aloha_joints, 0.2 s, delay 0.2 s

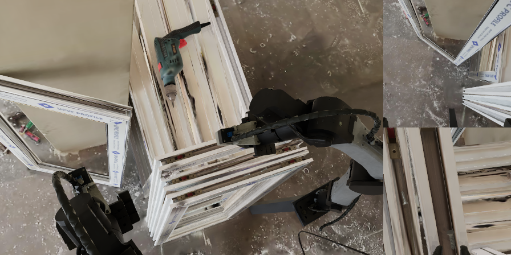R joints 45 112 134 -89 -6 -30, 285 -2 894, 20 35 -92, 96 -27 11, 15. L joints 12 76 98 -83 6 10, 276 350 921, 50 -1 -86, 0 -100 1, 93. Camera 225 317 1612, 17 -30 -94, -43 -88 21
[0.213, 1.324, 1.715, -1.445, 0.109, 0.177, 1.00, 0.786, 1.962, 2.346, -1.553, -0.097, -0.515, 0.17]

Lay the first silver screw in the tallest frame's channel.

[0.213, 1.324, 1.715, -1.445, 0.109, 0.177, 1.00, 0.692, 1.831, 2.252, -1.500, -0.244, -0.638, 0.43]
